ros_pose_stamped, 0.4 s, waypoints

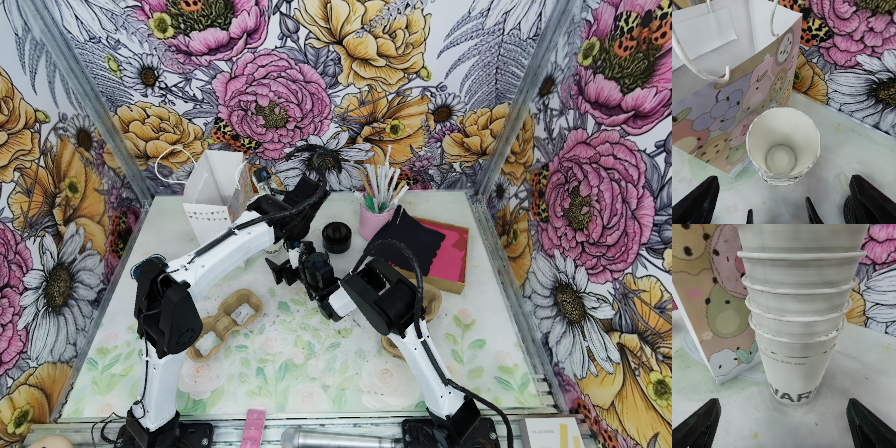R 457 84 71, 73 66 -14, 67 -74 -1, 93. L 467 97 246, 75 43 -50, 53 -85 5, 94. Camera -135 -59 896, 64 -1 -77, -2 -100 0
right_pose: {position: {x: 0.4566, y: 0.0838, z: 0.0712}, orientation: {x: -0.705, y: -0.268, z: -0.611, w: 0.238}}
right_gripper: {position: 0.0930}
left_pose: {position: {x: 0.4673, y: 0.0966, z: 0.2456}, orientation: {x: -0.830, y: -0.250, z: -0.485, w: 0.115}}
left_gripper: {position: 0.0942}

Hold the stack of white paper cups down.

right_pose: {position: {x: 0.4598, y: 0.0825, z: 0.0830}, orientation: {x: -0.693, y: -0.268, z: -0.626, w: 0.240}}
right_gripper: {position: 0.0942}
left_pose: {position: {x: 0.4746, y: 0.1027, z: 0.2402}, orientation: {x: -0.827, y: -0.247, z: -0.486, w: 0.135}}
